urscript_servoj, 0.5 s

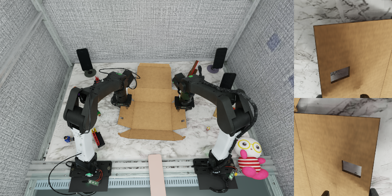R joints 23 104 74 -61 1 28, 295 -180 56, -2 -3 -100, -8 -100 3, 38. L joints -25 112 83 -63 -1 -21, 324 158 54, -2 3 -100, -8 -100 -3, 37. Camera -144 30 856, 55 -1 -84, -2 -100 0
servoj([0.4089, 1.8175, 1.2898, -1.0638, 0.0094, 0.4889]) # right
rq_move(157) # right
servoj([-0.4355, 1.9577, 1.4544, -1.1010, -0.0200, -0.3592]) # left
rq_move(159) # left

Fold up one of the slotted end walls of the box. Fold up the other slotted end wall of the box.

servoj([0.5089, 1.8550, 1.4511, -1.1533, -0.0032, 0.5877]) # right
rq_move(211) # right
servoj([-0.5319, 1.9843, 1.6124, -1.2015, 0.0048, -0.4553]) # left
rq_move(211) # left
